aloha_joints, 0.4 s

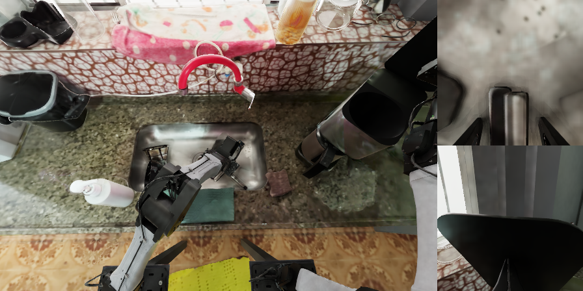R joints -29 94 89 15 3 -1, 455 -501 474, 83 -53 17, -53 -85 -1, 0. L joints -36 146 95 -18 4 8, 415 -87 -107, 25 -26 -93, -71 -70 1, 63. Camera 172 -26 679, 39 -2 -92, -3 -100 1
[-0.632, 2.555, 1.650, -0.307, 0.066, 0.137, 0.67, -0.511, 1.640, 1.552, 0.255, 0.053, -0.009, 0.00]

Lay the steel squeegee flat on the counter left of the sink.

[-0.632, 2.560, 1.630, -0.301, 0.051, 0.142, 0.57, -0.511, 1.640, 1.552, 0.255, 0.053, -0.009, 0.00]
